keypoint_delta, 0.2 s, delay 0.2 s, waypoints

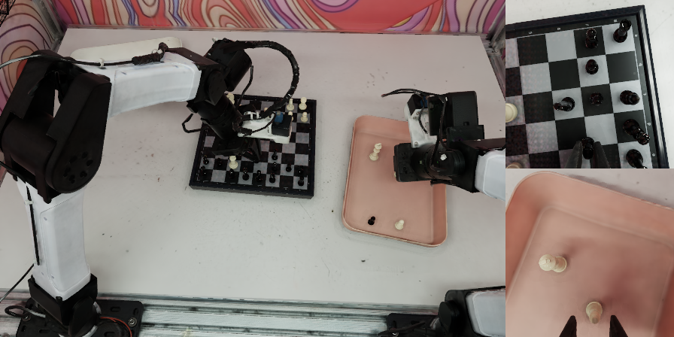R 286 649 420, -4 84 55, 100 0 8, 24. L -6 657 446, 47 88 -8, -23 4 -97, 7. Camera 708, -1 85 53, 100 1 0

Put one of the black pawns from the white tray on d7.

R499502498498499500507499501 L504496495504497496502499482
